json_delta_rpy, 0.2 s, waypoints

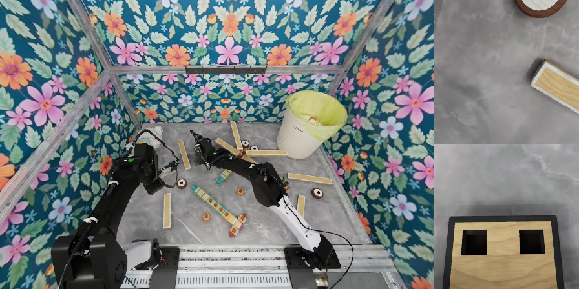R 489 140 28, 61 30 -73, 43 -90 -1, 89. L 264 320 135, 25 1 -97, -77 -60 -21, 51. Camera -46 62 799, 62 0 -78, 0 -100 0

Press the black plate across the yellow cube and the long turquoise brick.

{"right": {"position": {"x": 3.9, "y": 1.9, "z": -2.1}, "rotation": {"roll": 0.0, "pitch": 0.0, "yaw": 0.1}}, "left": {"position": {"x": 0.0, "y": 0.2, "z": 0.0}, "grip": 0.57}}
